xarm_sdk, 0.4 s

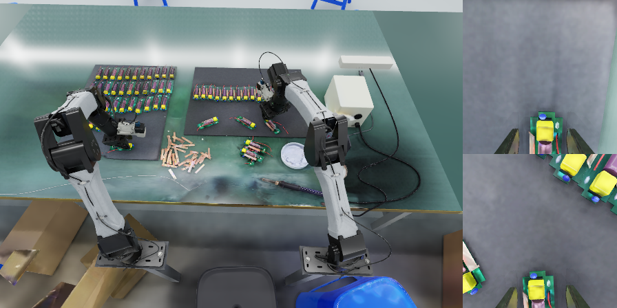R 539 -128 39, 25 15 -96, 54 -84 1, 43. L 389 409 36, 4 -25 -97, -100 -4 -3, 41. Camera -131 3 836, 52 2 -86, 3 -100 0
right.set_servo_cartesian([538.6, -127.8, 38.8, 179.5, -17.1, 32.8])
right.set_gripper_position(396)
left.set_servo_cartesian([388.8, 409.1, 36.0, -178.2, -14.8, -88.4])
left.set_gripper_position(382)

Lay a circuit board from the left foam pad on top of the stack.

right.set_servo_cartesian([534.2, -126.1, 27.0, 180.1, -16.1, 33.6])
right.set_gripper_position(402)
left.set_servo_cartesian([387.7, 409.3, 27.3, -179.4, -14.6, -87.7])
left.set_gripper_position(386)
